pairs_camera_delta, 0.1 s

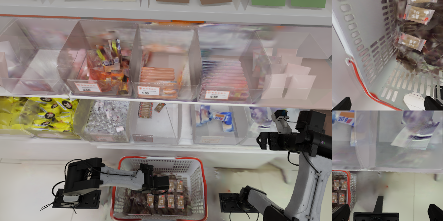R 426 122 718, -1 12 99, 100 1 1, 95. L -116 341 919, -16 12 98, -17 97 -15, 89. Camera 838, 2 -55 -83

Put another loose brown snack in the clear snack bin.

R: position x=+0 y=+0 z=+0 | L: position x=-2 y=+57 z=+66 rotation rx=-15.0 ry=+2.8 rz=+9.4 grip=-1
